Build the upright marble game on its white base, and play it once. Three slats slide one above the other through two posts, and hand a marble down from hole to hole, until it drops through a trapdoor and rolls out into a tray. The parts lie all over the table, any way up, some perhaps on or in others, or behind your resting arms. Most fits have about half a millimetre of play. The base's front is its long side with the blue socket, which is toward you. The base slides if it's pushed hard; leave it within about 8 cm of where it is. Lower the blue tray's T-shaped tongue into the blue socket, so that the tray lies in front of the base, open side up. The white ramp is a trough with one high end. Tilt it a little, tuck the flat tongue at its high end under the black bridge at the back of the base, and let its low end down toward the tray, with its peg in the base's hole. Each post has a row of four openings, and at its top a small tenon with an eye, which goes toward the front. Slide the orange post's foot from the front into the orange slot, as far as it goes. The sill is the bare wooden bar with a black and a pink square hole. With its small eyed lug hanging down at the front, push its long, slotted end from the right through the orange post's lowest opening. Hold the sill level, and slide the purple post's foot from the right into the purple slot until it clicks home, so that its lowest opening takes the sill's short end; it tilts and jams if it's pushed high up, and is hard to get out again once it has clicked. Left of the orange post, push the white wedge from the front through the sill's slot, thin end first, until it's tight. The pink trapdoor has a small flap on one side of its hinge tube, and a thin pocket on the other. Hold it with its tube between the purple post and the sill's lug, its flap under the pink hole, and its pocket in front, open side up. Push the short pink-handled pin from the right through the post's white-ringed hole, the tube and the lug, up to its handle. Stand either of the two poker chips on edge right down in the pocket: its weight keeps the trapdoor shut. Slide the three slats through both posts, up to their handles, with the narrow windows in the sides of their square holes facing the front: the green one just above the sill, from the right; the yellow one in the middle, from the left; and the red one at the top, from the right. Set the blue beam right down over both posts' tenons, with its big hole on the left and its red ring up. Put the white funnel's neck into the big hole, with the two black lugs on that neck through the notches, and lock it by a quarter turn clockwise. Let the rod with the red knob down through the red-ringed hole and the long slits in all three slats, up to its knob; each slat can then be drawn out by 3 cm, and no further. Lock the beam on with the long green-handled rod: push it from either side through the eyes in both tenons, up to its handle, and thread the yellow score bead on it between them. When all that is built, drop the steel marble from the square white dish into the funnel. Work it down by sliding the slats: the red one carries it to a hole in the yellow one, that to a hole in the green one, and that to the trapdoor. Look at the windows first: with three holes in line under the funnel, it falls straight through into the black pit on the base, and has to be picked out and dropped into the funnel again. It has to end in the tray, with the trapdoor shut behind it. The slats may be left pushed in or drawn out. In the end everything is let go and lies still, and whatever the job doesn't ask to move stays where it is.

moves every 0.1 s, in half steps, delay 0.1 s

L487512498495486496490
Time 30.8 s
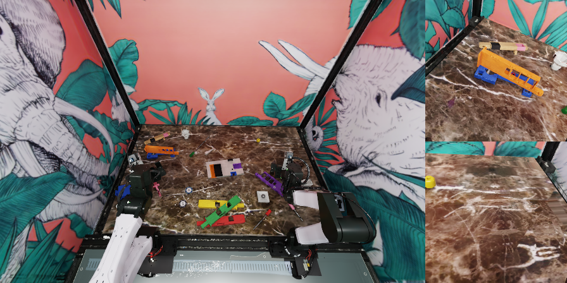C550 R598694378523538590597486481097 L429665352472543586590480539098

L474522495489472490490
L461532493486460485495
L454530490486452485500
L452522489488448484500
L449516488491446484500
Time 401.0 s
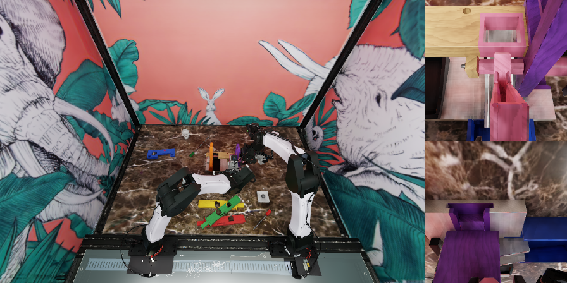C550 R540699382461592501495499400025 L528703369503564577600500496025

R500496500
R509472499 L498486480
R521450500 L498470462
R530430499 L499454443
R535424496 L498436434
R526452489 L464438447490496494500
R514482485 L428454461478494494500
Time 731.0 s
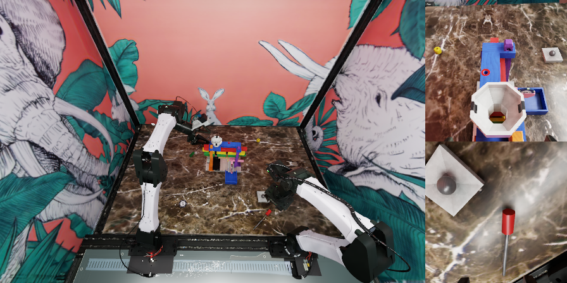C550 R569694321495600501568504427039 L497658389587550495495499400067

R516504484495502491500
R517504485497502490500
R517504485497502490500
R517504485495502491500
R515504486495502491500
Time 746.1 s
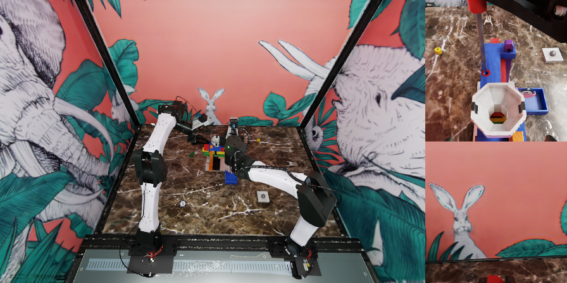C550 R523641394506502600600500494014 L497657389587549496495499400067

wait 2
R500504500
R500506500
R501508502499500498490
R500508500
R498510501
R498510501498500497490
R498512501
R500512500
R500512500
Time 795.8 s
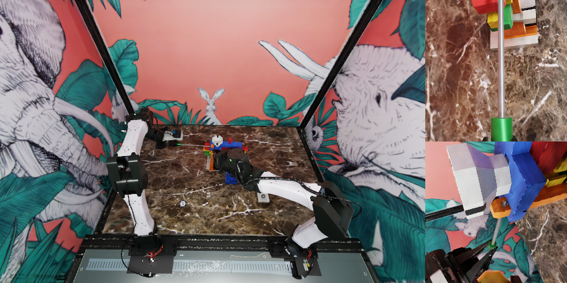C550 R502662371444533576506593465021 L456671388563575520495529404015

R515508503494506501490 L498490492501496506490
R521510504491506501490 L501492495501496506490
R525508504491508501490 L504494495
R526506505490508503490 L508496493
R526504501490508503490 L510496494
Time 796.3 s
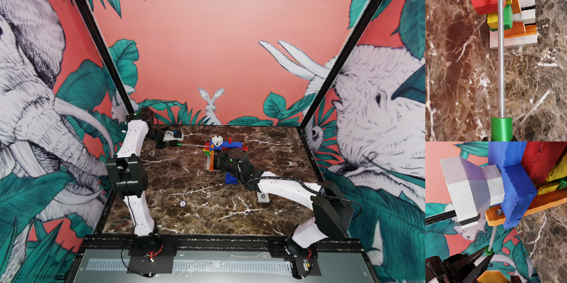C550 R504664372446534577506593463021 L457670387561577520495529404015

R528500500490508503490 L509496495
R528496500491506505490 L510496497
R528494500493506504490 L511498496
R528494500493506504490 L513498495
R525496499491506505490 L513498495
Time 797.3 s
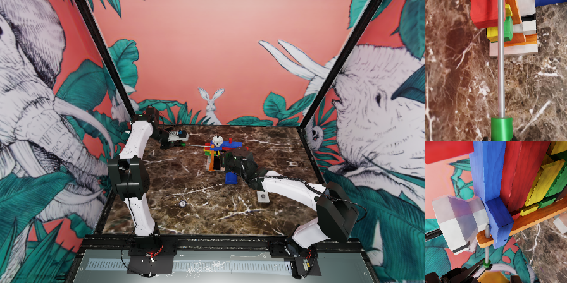C550 R511666373450539577502590456021 L462670387561577521496529404015

R522496498493506504490 L510498497
R521496497493506504490 L514498496
R500500500500500500490 L500500500500500500490
R500500500
hold
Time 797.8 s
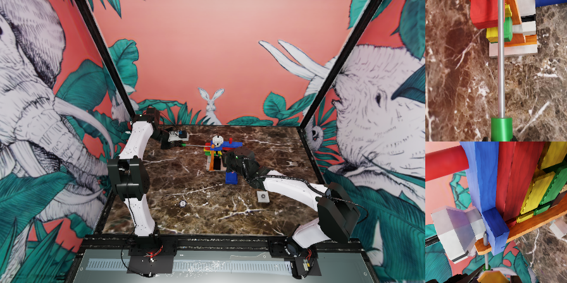C550 R513667374451540578501589454021 L462670387560577521497529404015

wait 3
R504500502498502501490 L499504503501502497490
R508500502 L497508506502504496490
R511502503 L498510508501504495490
R515502505 L500510507501504495490
R517500506497502502490 L503510505500504493490
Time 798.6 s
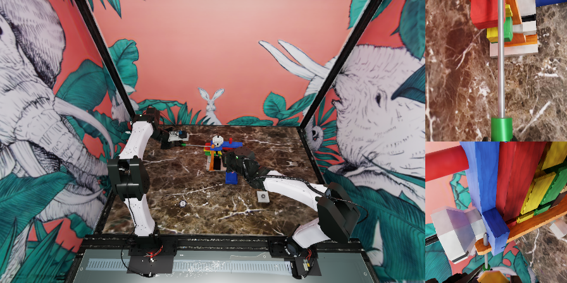C550 R513667374451540577501589454021 L462670387560577521496529404015

R516496507 L503510505499504494490
R515494505 L505510504499504494490
R516494504498502501490 L506510503499504494490
R516494504 L508508502
R518492503498504501490 L508506502
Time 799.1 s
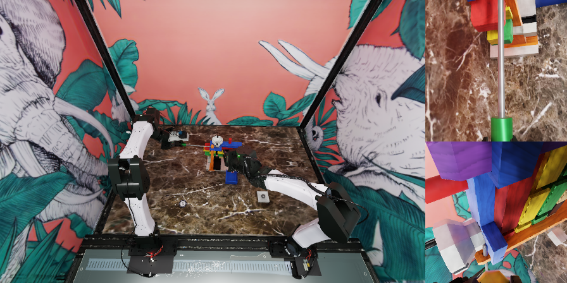C550 R515668376452541577500588453021 L463670387561576521495530405015

R518492503 L513506502
R519494501497502502490 L515506503
R520494502 L519506501498500497490
R521492500 L521506500
R521490500497502502490 L521506500
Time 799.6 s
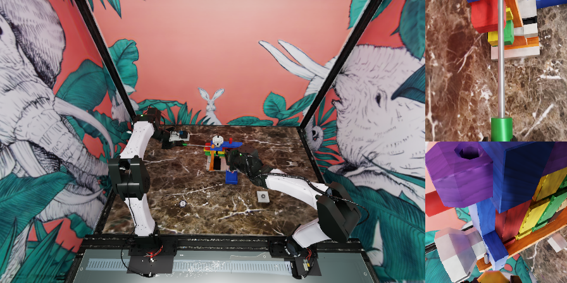C550 R517668377452542577499588452021 L464670387561576521495530405015

R520490498 L521506500
R518492499 L518506499
R519494501496502500490 L518506499
R519494501 L515506498
R521492500 L513504499
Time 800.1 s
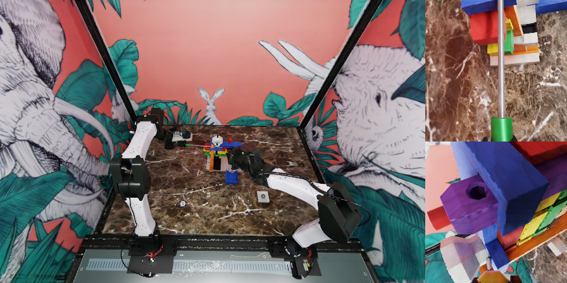C550 R520668378453542577499587451021 L467671387562576520494530405015

R519488501498504501490 L512504497
R519488501 L511502498
R519488501497502502490 L510502497
R521490500 L510502497
R517490497 L510500497
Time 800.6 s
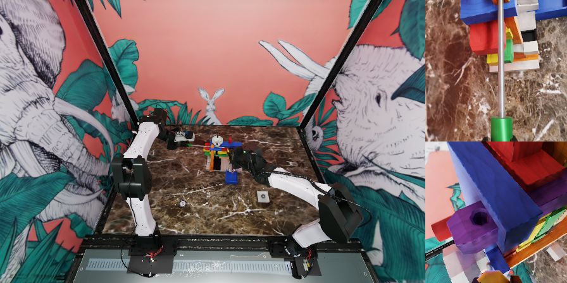C550 R522669379454543577498587450021 L470671387563575519494529404015

R511488496 L508500498
R509488495 L508500498
R509490495 L507500496
R509490495 L505500497
R507488496 L505500497
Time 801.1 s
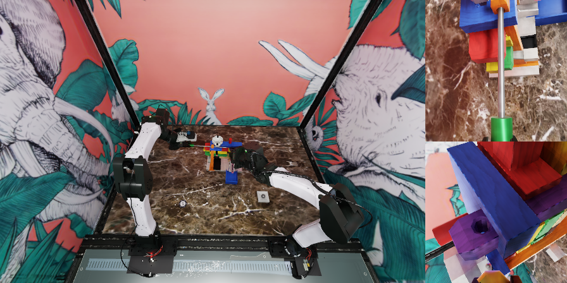C550 R523669380453544577498586449021 L473671387564575519495528404015

R509488495 L503500498
R509488495
R507488496
R507488496
R507488496
R507488496
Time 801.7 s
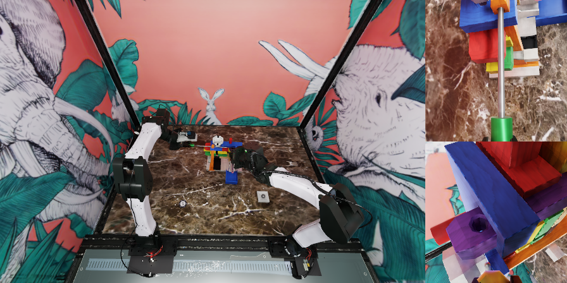C550 R523669380453544577498586449021 L473671387563575520495529404015

R507488496
R507488496
R506490499
R506492499 L496500500
R506490499 L491500501
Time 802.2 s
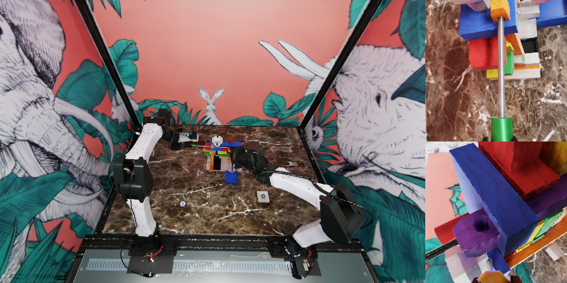C550 R523668379453544577498586449021 L474671387563575520495529405015

R506490499 L491500501
R506490499 L493500500
R506490499 L491500501
R506490499 L491500501
R504490500 L491500501
R502494499 L491500501
L491500501
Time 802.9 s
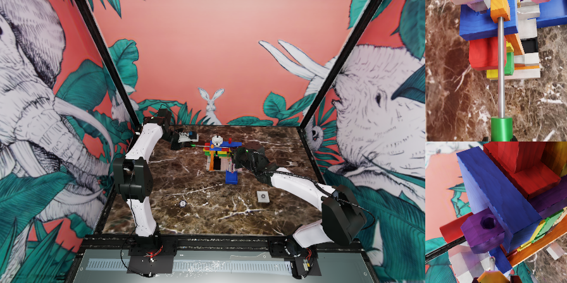C550 R524667379453544577498586449021 L474671387563575520495529405015

L493500500
L495500499
L496500498
L496500498
L496500498
L496500498
L496500498
R501500506 L496500498
R502504511 L496500498
R504504514501502502490
R503508517
R499510519
R498512520
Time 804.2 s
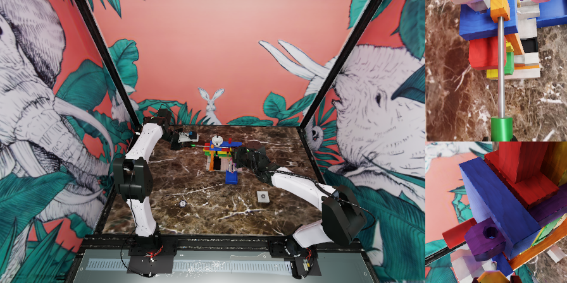C550 R525668380454544577497586449021 L474671387563575520495529405015

R496514521
R494512522
R492510521
R490508522
R488502519
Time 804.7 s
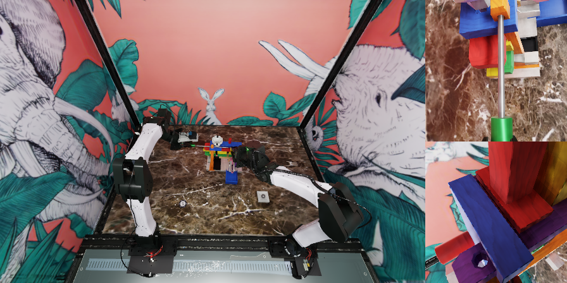C550 R526670382455545577496585448021 L474671387562575520495529405015

R491496517
R492492514
R492494514
R492494514
R492494514
R492494514
R492494514
R494496513
R494496513
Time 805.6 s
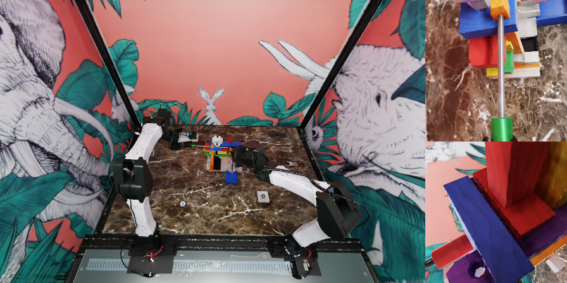C550 R525671383454545577496585448021 L474671387562575520495529405015

R494498510
R496498509
R495498508
R495498508
R496500509
R495500508
R495500508
R495498508
R495500508
R495500508
R495500508
R495500508
R495500508
R497498506
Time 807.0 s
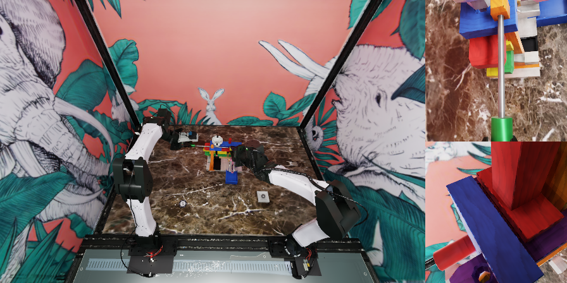C550 R525671383454544577496586449021 L474671387562575520495529405015

R498496504
R499496503
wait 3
R497500502
R494498501
R492498502
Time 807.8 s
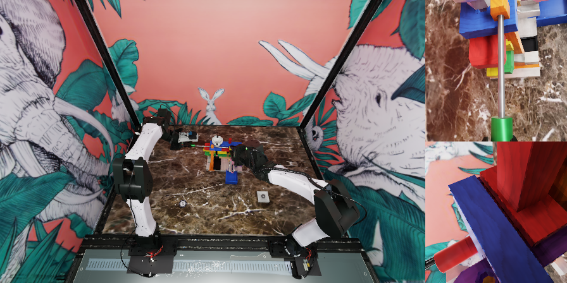C550 R524670384454544577496586449021 L474671387562575520495529405015

R489498502501500502490
R491500501
R496502500
hold
hold
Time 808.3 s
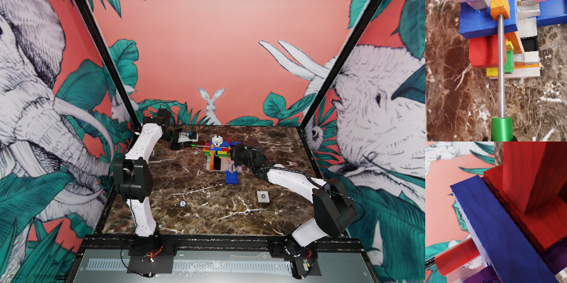C550 R524670385454543578496586450021 L474671387562575520495529405015

hold
R495500496
R494502494500500500490
R494502494
R494502494
R494502494
R495502496
R497502495
R498502497
R498502497
R498502497
R498502497
R498502497
R498502497
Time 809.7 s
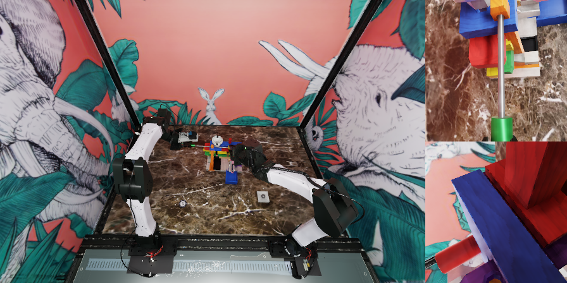C550 R523670385454543578496587450021 L474671387562575520495529405015

R498502497
R498502497
R498502497
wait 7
R499504498
R499506498
R501506497
R501506497
R501506497
R502506499
R502506499
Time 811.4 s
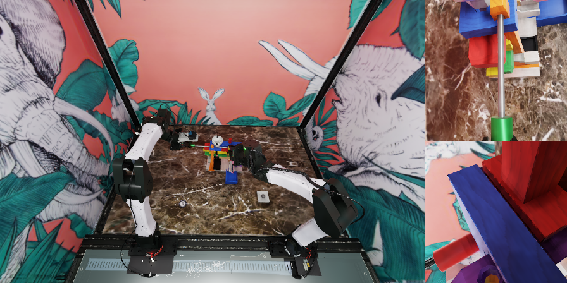C550 R523670384454543578496586450021 L474671387562575520495529405015

R502504499
R503504501
R503504501
R503504501
R503504501
R503504501
R503504501
R503502501
hold
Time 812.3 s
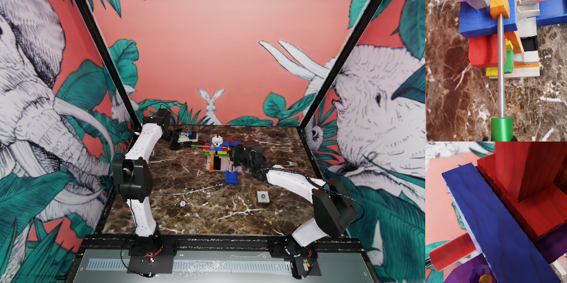C550 R523670384454543578496586450021 L474671387562576520495529404015

hold
R498500501500500500508
R497500502
R494502501
R489500502
R488500503
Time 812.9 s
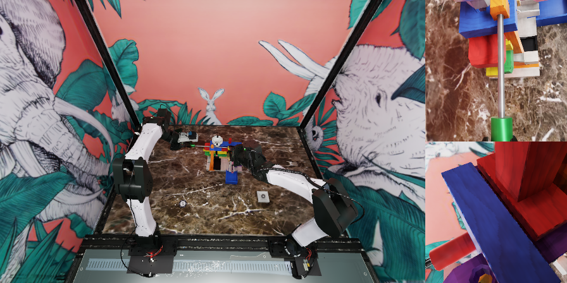C550 R522670384454543578495586450021 L474671387562576520495529404015

R485502502
R485500502
R482500501
R482500501
R480500502
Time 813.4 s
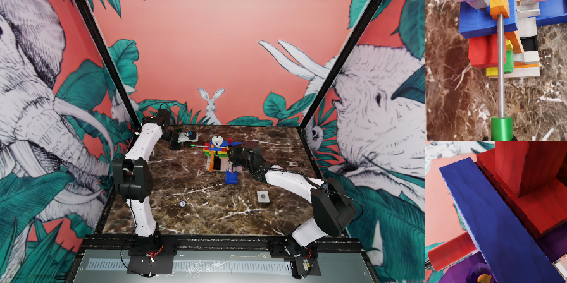C550 R521670384454542579495587451021 L474671387562576520495529405015

R480500502
R480500502
R482500501
R482500501
R487500501
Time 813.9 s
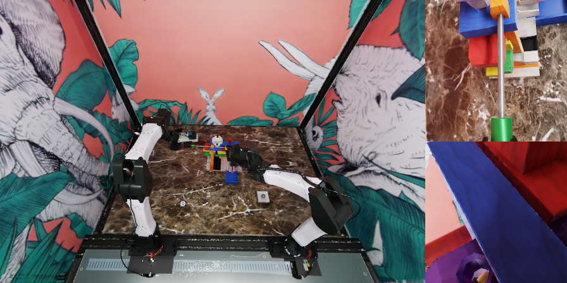C550 R519670384454541578495587451021 L474671386562576520495529405015

R488500500
R491500501
R491500501
R491500501
R491500501
R494500501
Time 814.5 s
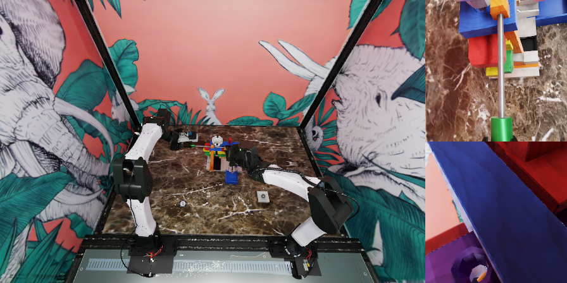C550 R518670384454542578495587451021 L474671386562576520495529405015

hold
hold
hold
hold
L502502503502500499490
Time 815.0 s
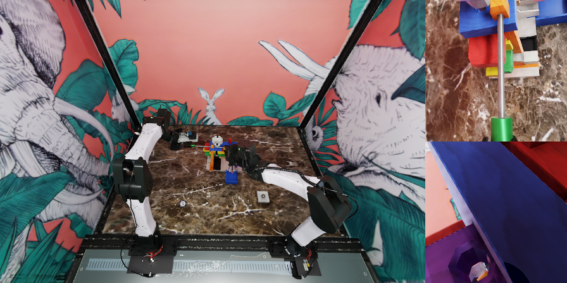C550 R517670384454543578496586450021 L474671386562576520495529404015

L505502504501502497490
L509502504
L514502504
L515502503
L518502503
R500498500 L523502503
L524502502
L525502504
L523502503
L524502502
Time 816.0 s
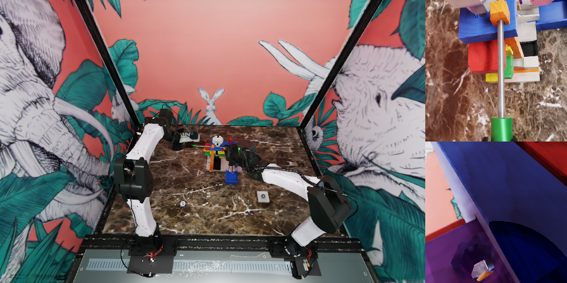C550 R517670384454543578496587450021 L476671386563575520495529404015

L527502503
L500500500500500500490
hold
hold
hold
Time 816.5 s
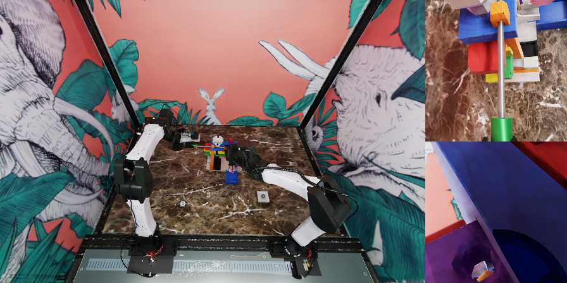C550 R518670384454543578496587450021 L476671386563575520496529404015

hold
hold
hold
R500498500500500500514
R500500500500500500510
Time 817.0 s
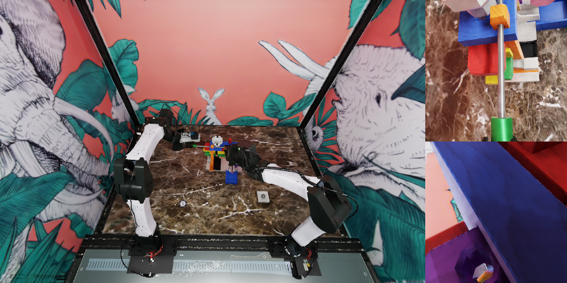C550 R517670384454543578496586450024 L476671386563575520496529404015

R501498502500500500505
R502496503
R502496503
R500494504
R502494503
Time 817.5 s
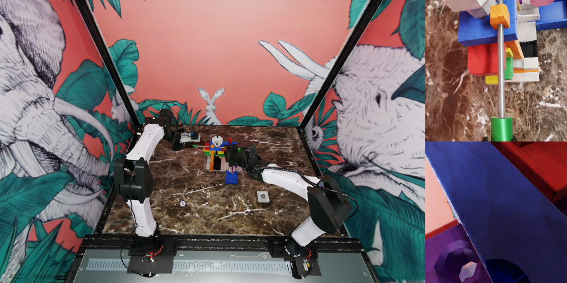C550 R517671384453544577497586449032 L476671386563575520495529404015

R502494503
R502494503
R502494503
R502494503
R502494503
R502494503
R502494503
R502494503
R502494503
R502494503
R502494503
R502496503
R502496503
R502496503
R502496503
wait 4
R498494489
R500488479
R501482469
R499480459
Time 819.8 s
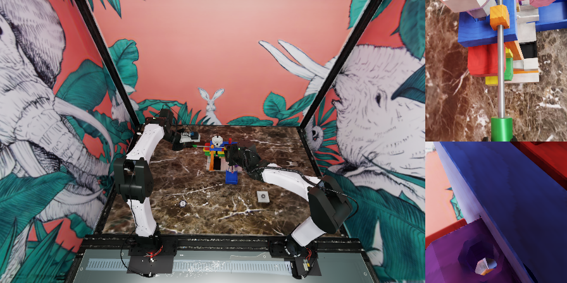C550 R517669384454543578496587450032 L476671386563575520495529404015

R501492462
R506502466
R511520468492502495500
R511528463491500493500
R511526463491500493500
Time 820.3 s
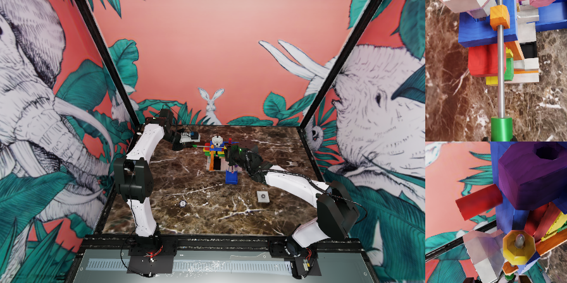C550 R517663380453539579493588453032 L476671386563575519495529404015

R509522464492500495500
R510520466492500495500
R510524469492498495500
R509528476491498493500
R507530480491498493500
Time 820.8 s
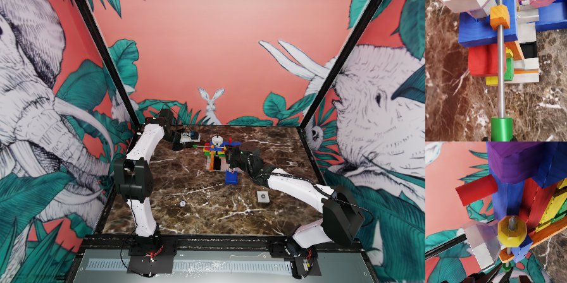C550 R517662377453538580493588453032 L476671386563575519495529404015

R505530481491498493500
R506528483491498493500
R506528483492498495500
R504528484492498495500
R504528484492498495500
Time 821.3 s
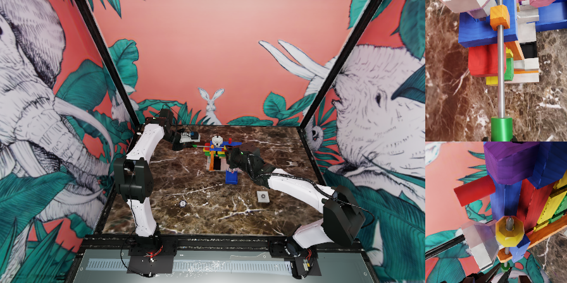C550 R518662377453539579494588453032 L476671386563575520495529404015

R504526484492498495500
R504526484492498495500
R504526484492498495500
R504526484492498495500
R504526484492498495500
R504524484492498495500
R502516487
R500506493
R500502496
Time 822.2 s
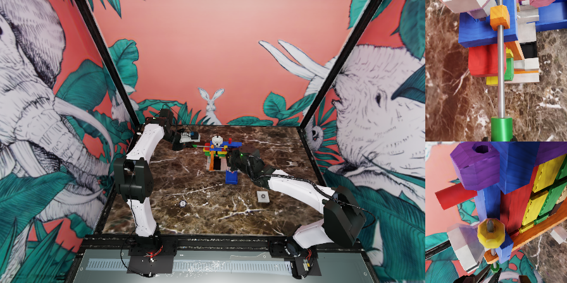C550 R518665375454542578496587450032 L476671386563575520495529404015

R498502497
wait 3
L504500500
L509498499
L513498499
L518498499
L520498498
L518498499
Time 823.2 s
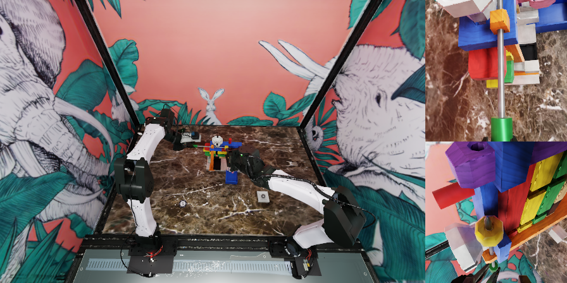C550 R518666374454543578496586450032 L478671386563575519495529405015

L517500497
L518500499
L520500498
L520500498
L520500498
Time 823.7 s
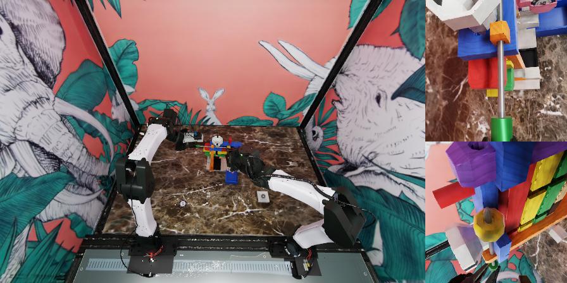C550 R518665374454543578496586450032 L480671386563575519494529404015

L518500499
L518500499
L518500499
L520500498
L520500498
